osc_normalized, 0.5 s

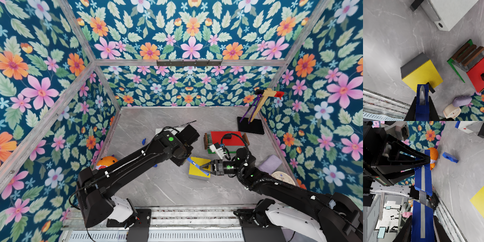R 178 -35 188, 6 98 -16, 30 -17 -94, 26. L 237 48 191, 27 -20 -94, 71 -62 34, 13. Camera -44 63 804, 63 0 -77, 0 -100 0

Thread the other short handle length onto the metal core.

[-0.010, 0.000, 0.008, 0.010, -0.005, 0.018, 1.00, -0.050, -0.056, -0.003, 0.000, 0.000, 0.000, 0.80]
